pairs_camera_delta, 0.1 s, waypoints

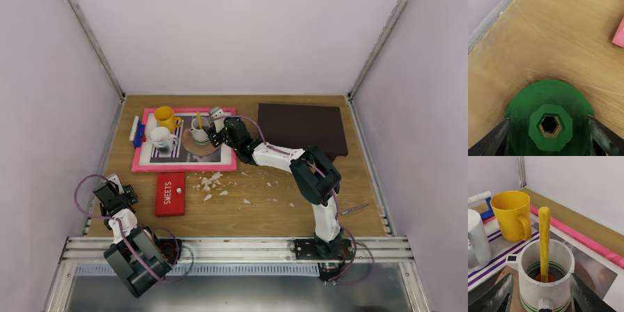R -97 -119 975, -67 -43 61, 71 -60 35, 35. L -435 148 983, -36 -16 92, 86 -45 26, 49. Camera 950, 0 -51 -86

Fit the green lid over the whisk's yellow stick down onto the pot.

R: position x=+0 y=-1 z=+0 rotation rx=-0.2 ry=-0.5 rz=-0.5 grip=+1 | L: position x=-1 y=-3 z=-1 rotation rx=+0.6 ry=-0.8 rz=+0.4 grip=-43
